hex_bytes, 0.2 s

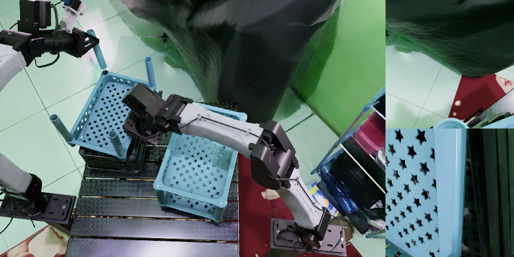R -173 846 441, -55 82 17, 78 57 -24, 12. L -287 720 684, 56 59 58, 80 -19 -57, 20. Camera 984, 0 88 48, 100 0 0

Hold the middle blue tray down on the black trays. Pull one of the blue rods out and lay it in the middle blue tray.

800800800800800800FFF7E18617B983978F7BBD37
